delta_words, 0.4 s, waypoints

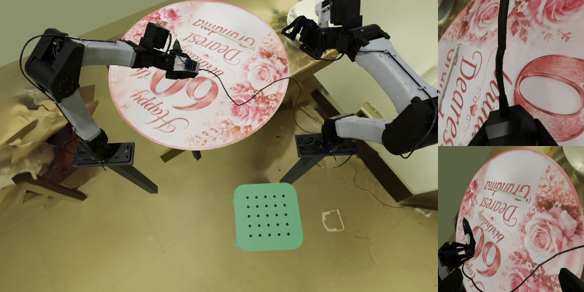R 230 633 600, -51 63 58, 76 65 -4, 95. L -113 773 590, 71 68 19, -22 47 -86, 42. Camera 863, -2 94 35, 100 2 0

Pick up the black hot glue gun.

R left 68 down 9 away 15 tipnear 1 ccw 3 tipleft 21 L right 40 up 33 away 6 tipaway 20 cw 11 tipright 17 close 17
